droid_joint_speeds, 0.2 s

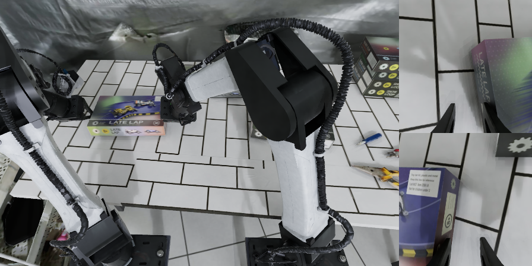R joints 39 117 74 -15 3 32, 389 110 26, 45 30 -84, 16 -95 -26, 34. L joints 38 116 79 -39 30 37, 382 386 36, 47 -26 -84, -11 -96 24, 33. Camera -107 3 549, 63 3 -77, 3 -100 -2

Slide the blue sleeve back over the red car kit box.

[0.01, 0.06, -0.01, 0.03, 0.04, 0.01, 0.63, 0.01, 0.06, -0.02, 0.07, 0.01, 0.00, 0.64]
